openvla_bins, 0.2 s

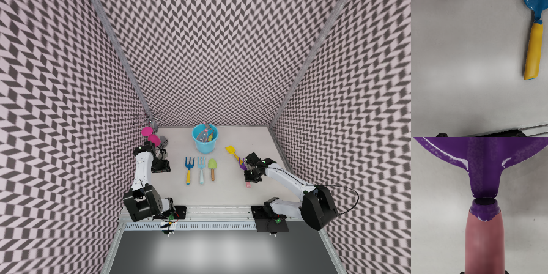R 286 294 815, -13 61 78, 99 9 9, 25. L -257 217 771, 22 59 78, 98 -13 -18, 50. Camera 888, -2 -64 -77

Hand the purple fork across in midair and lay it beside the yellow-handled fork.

115 118 119 131 104 144 0 147 123 129 133 151 111 138
